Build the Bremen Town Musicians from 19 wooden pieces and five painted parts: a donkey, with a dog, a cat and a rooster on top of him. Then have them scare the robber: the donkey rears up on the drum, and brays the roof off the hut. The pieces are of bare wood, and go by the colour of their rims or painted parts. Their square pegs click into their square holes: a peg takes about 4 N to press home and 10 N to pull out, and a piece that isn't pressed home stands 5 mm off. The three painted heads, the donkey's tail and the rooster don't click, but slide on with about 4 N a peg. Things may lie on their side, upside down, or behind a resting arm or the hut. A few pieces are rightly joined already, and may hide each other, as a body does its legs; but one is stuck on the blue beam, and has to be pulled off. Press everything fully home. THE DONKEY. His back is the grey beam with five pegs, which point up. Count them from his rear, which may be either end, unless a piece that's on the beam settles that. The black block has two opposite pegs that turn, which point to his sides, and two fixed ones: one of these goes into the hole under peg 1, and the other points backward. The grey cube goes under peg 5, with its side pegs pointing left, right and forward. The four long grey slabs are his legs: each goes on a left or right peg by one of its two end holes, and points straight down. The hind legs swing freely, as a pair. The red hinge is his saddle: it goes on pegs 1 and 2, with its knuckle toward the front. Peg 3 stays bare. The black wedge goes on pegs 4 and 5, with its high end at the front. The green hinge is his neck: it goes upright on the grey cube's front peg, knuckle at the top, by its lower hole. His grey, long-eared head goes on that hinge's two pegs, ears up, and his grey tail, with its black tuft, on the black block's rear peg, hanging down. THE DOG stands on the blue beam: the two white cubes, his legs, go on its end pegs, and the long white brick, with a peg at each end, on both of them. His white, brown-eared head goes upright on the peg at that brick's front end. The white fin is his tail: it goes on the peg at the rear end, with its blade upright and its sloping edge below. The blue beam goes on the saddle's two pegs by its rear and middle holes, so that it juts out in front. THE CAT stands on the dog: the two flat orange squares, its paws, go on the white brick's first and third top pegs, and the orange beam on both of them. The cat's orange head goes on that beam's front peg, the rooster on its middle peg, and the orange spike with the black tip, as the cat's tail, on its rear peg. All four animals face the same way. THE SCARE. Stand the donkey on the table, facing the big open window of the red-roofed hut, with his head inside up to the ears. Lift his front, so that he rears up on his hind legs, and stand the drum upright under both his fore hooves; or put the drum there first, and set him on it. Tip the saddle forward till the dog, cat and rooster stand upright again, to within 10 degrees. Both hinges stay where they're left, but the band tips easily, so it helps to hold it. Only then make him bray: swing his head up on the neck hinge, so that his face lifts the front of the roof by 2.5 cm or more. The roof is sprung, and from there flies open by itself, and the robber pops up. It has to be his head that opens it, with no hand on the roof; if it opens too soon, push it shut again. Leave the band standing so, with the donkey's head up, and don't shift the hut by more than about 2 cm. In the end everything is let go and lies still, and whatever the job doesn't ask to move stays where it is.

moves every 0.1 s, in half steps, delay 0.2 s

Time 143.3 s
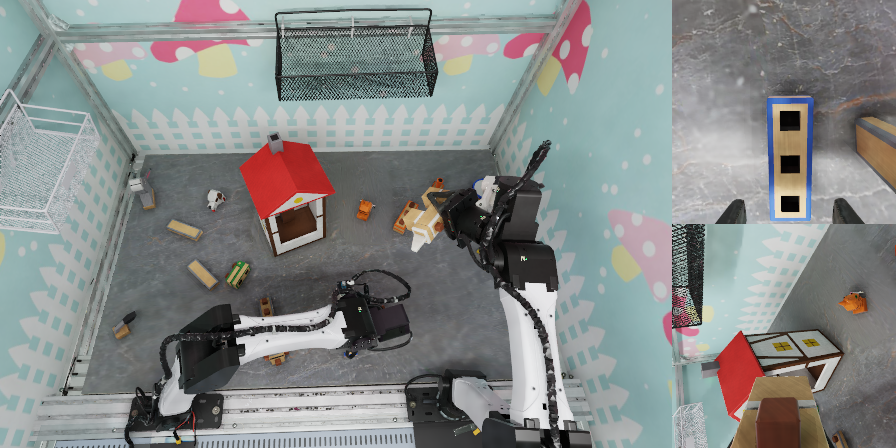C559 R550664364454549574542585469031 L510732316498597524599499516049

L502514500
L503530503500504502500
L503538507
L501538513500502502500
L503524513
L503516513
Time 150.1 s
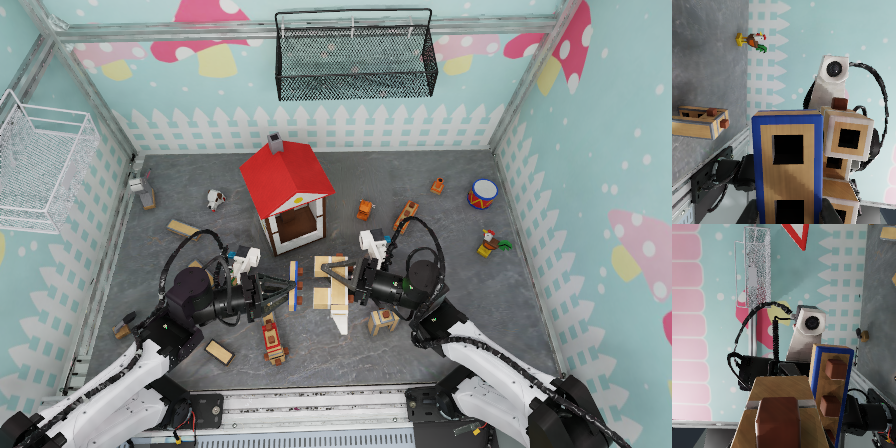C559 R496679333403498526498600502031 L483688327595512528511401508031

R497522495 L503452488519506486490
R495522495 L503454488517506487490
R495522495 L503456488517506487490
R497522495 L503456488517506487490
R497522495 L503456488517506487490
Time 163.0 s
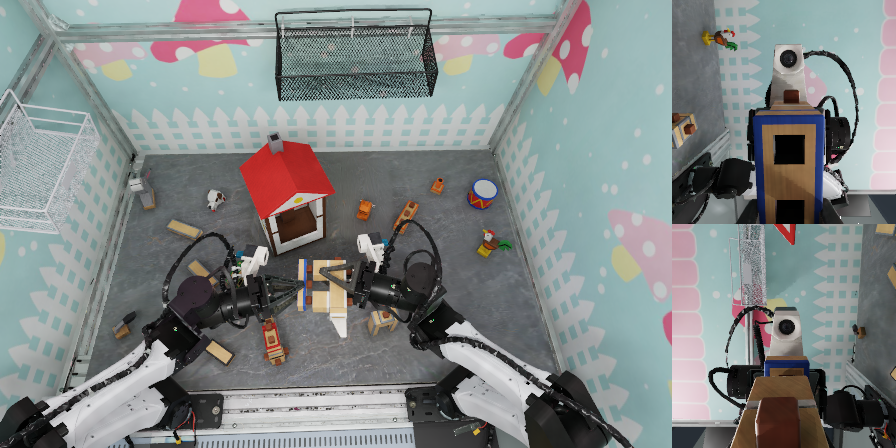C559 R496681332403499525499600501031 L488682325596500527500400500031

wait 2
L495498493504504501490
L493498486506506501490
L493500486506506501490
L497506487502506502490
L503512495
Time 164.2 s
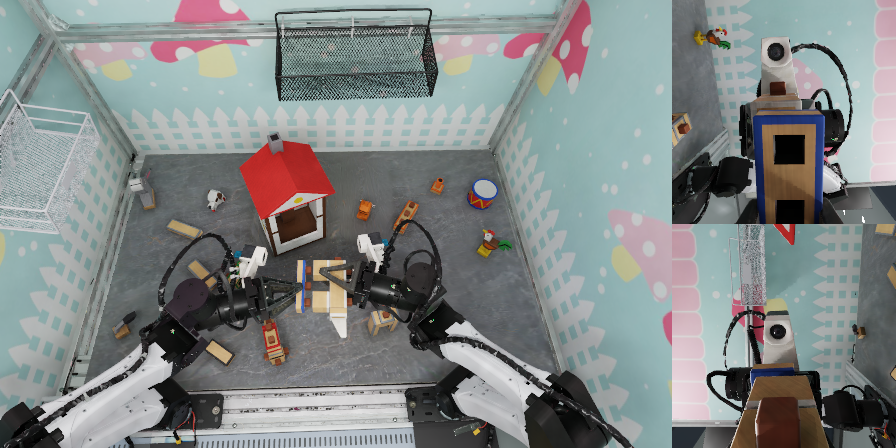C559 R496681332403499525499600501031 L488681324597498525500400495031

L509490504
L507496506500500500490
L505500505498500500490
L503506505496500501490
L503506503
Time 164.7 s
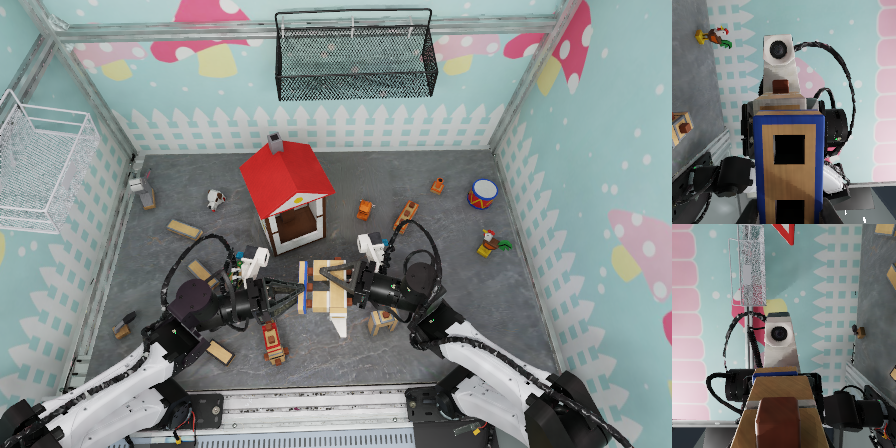C559 R496681332403499525499600501031 L488681323597499526500400495031

L503506503
L503506503
L503506503
L503506503
L503506503
L503506503
L502504500
R498498498
R498496498
R498498498 L494502501
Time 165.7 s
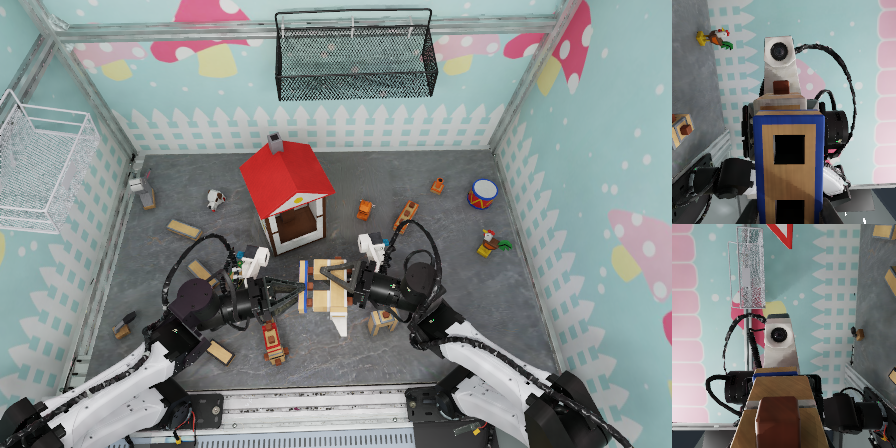C559 R496682333403499526499600501031 L489682324597499526500400495031

R500500500500500500490 L488500499500500500490
L482500500
L478500497
L483502494
L490510498495506503490
L496518501489508506490
L500518502489506506490
L502512498491506504490
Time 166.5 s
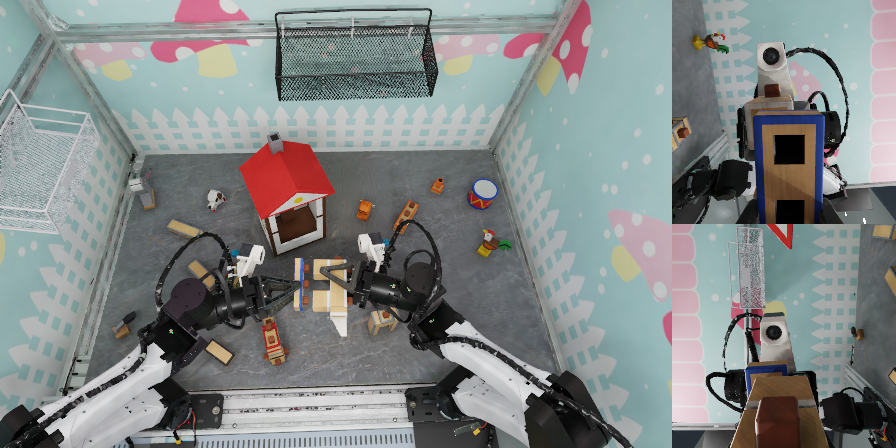C559 R496682333403499526499600501031 L486680325596498526499400494031

L505504495495506503490
L505500497
L505498497
L503494497
L501490496
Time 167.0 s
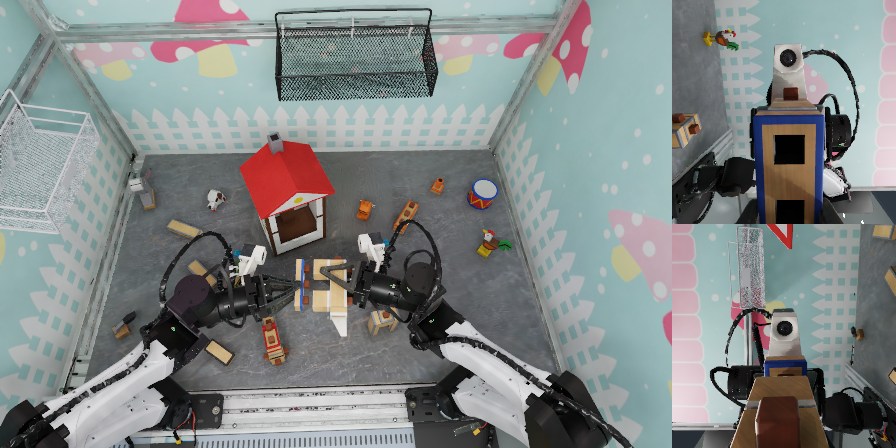C559 R496682333403499526499600501031 L487683326597501526501400498031

L501490496
L501490496
L501490496
L501490496
L501490496
L501490496
L500492498
L498496498
hold
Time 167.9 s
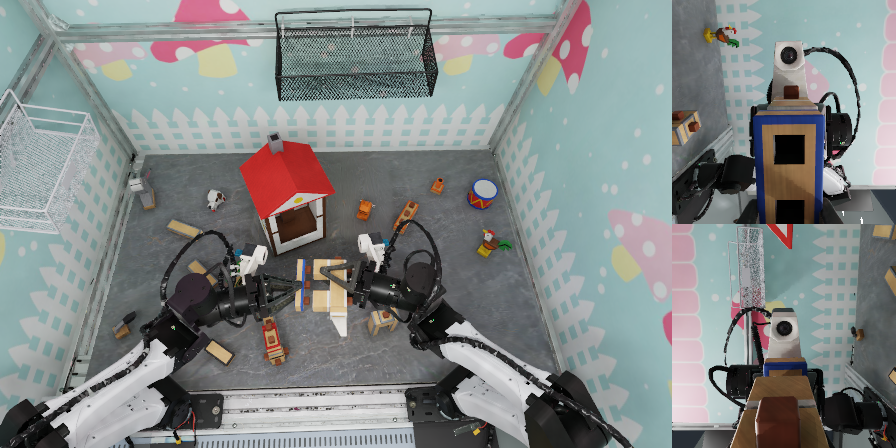C559 R496682333403499526499600501031 L487683325597501525502400499031

hold
L500496500
L498496500
L500496500
L500496500
L500496498
L498496500
L498496500
L498496500
L500496500
L498494500
L498496500
L498494500
L502494500504498501490
L504494501
L503490503506498499490
L503486503509496498490
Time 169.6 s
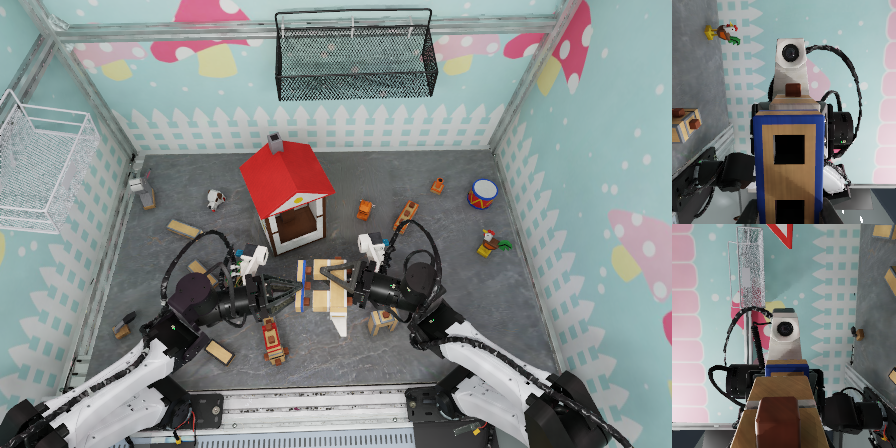C559 R496682333403499526499600501031 L487683325597502523502400499031

L503488505509496498490
L503490505509496498490
L503490507509496498490
L504490509509494498490
L504494509504494499490
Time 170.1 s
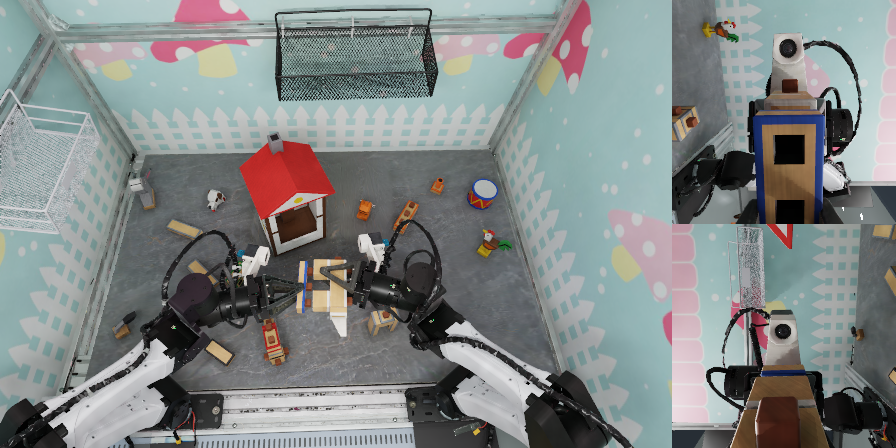C559 R496682333403499526499600501031 L488682324597502523502400499031

L502496509502494500490
L500496508
L501496506
L501496506
L501498506
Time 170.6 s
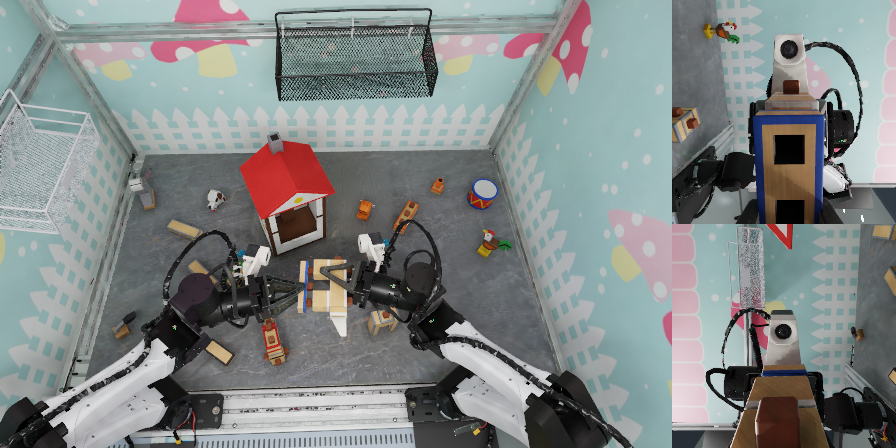C559 R496682333403499526499600501031 L488683324597502523503400499031

L501498506
L501498506
L501498506
L501498506
L501498504
L501498504
hold
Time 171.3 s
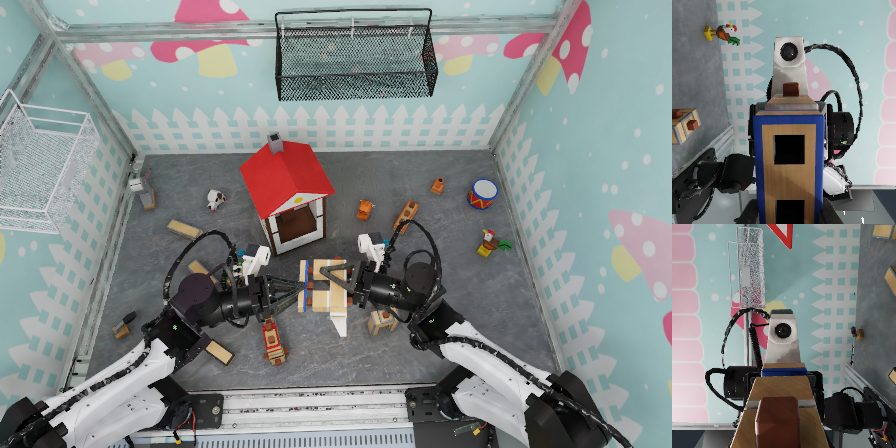C559 R496682333403499526499600501031 L488683325597502524503400499031

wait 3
R498500500 L505500497500502498490
R498502498 L512500492499506496490
R495502495500496500490 L518500485499510496490
R492504490498494498490 L523500478498512498490
R490506490498494498490 L520500474498514500490
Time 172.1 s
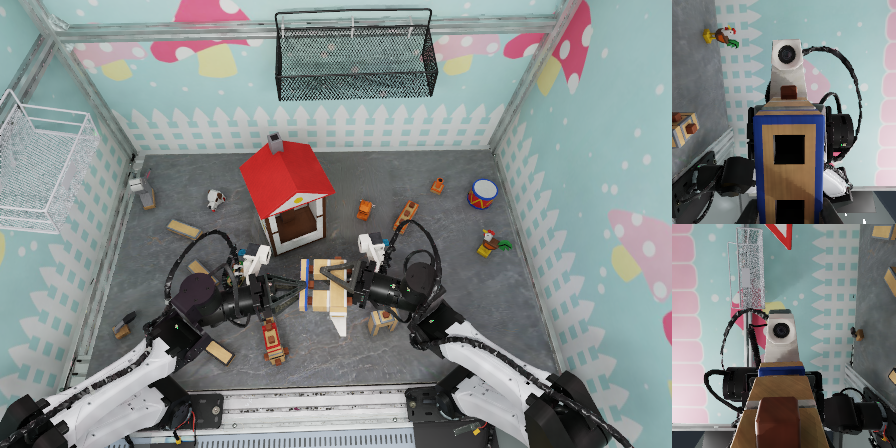C559 R496682333403500526500600501031 L489682325597502525502400498031

R487506485498492498490 L526500467498518500490
R485506482498490498490 L525498460498522500490
R484508480497488497490 L526498457498526500490
R483506482497484497490 L522500458498530500490
R483506486497480497490 L521498460498534500490
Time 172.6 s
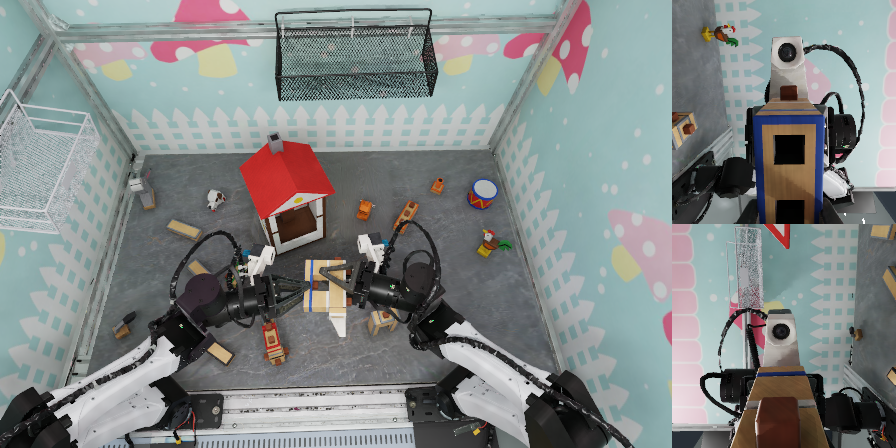C559 R496682333403500526500600501031 L491683325597502525502400498031

R483506484497480497490 L519498459498534498490
R482504482497480497490 L518494455500534498490
R483502468498488498490 L521494443500526498490
R482502461498494498490 L524494438500518498490
R484502462498494498490 L522494439500518498490
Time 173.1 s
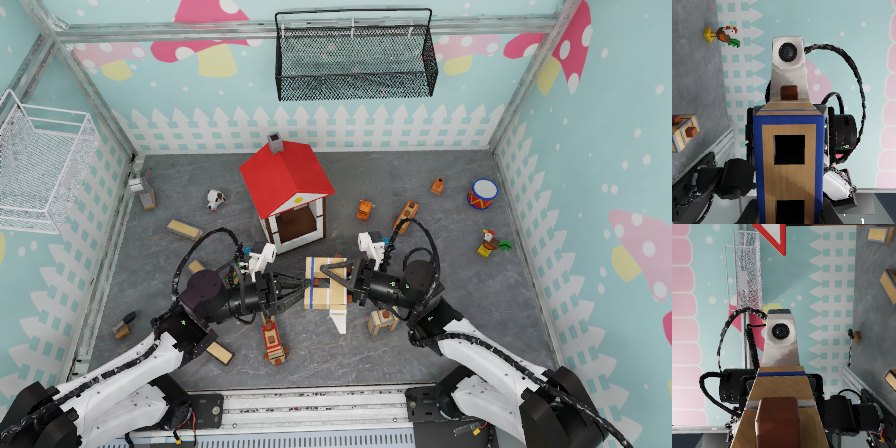C559 R496683334404500526500600500031 L491683327597502524503400499030

R482514469495494495490 L522506447498518502490
R485520486493492494490 L516512467496516501490
R485518495495492497490 L511512478496516501490
R486516497495492497490 L508512483496514501490
R488512497495492497490 L507512485496514499490
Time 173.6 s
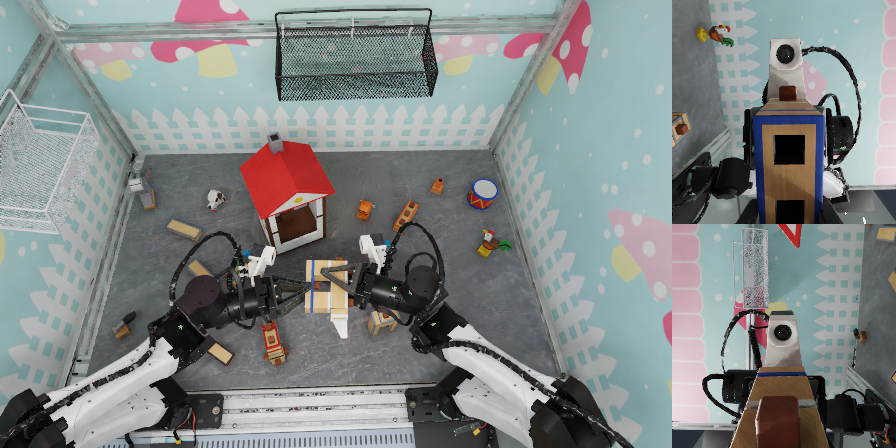C559 R496680332404498527499600502031 L492681324597501525502400497031

R493510496497492497490 L505510487496512499490
R495510497497494497490 L505508489496508499490
R497506497 L499506494498504500490
R498506500498498498490 L498506498498502500490
R498506500 L498506500
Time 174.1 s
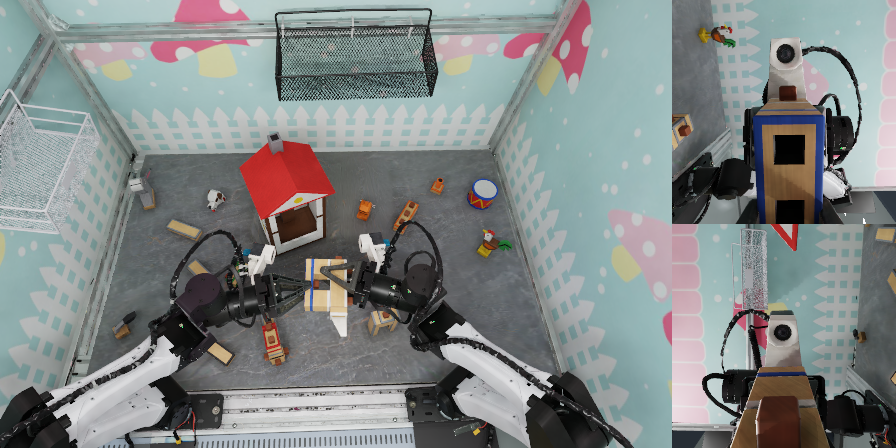C559 R496681333404498527499600502031 L491682325597501525502400497031

R498504500 L498506500
R498506500 L498506498
R498506500 L499506496
R498506502 L498506498
R498506500 L498506498
R498506500 L498506498
R498506500 L499506496
R498504500 L499506496
R498506500 L499506496
R498506500 L498506498
R498506500 L498506498
R498506500 L499506496
R498506500 L499506496
R498506500 L499506496
R498504500 L499506496
R498504500 L499506496
R498504502 L499506496
R498504500 L499506496
R498504500 L501504496
L501504494
L501504496
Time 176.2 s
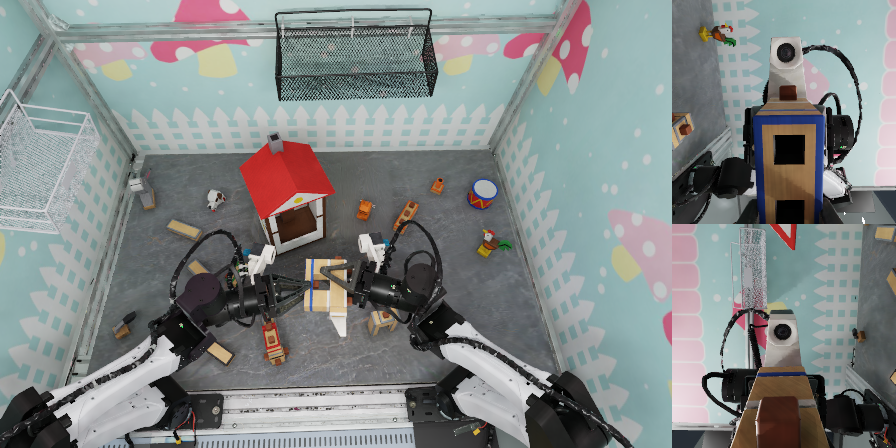C559 R496681333404498527499600502031 L491682325597501524502400498031

L501504496
L501504496
L501502496
hold
R502484500505500503490
R506468501512500509490 L501502496
